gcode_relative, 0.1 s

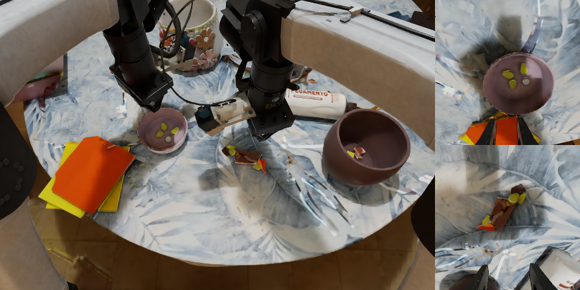R 328 -56 106, 1 0 -100, 95 31 1, 42. L 378 155 106, 1 1 -100, -70 -72 -1, 22. Camera 54 6 556, 46 3 -89, 3 -100 -1

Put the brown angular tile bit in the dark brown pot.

T1 G91 G1 X0.6 Y12.0 Z-6.4 A0.0 B0.1 C-0.3 S41.8
T2 G91 G1 X0.3 Y1.0 Z0.5 A-0.2 B0.3 C0.0 S21.8
